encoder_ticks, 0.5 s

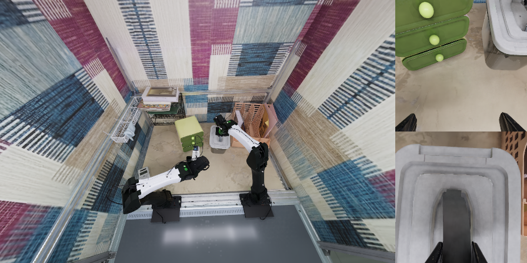R joints 28 118 114 -62 18 33, 459 -126 179, 47 -10 -88, -16 -99 3, 24. L joints -63 70 53 -34 -40 -42, 237 80 198, 77 -14 -62, -14 -99 6, 82. Camera -118 75 925, 63 0 -78, -3 -100 -2
2365,3393,3346,1345,2253,2423,24,1329,2844,2651,1659,1593,1568,82

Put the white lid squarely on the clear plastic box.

2361,3381,3292,1397,2238,2399,18,1329,2844,2651,1659,1593,1568,82
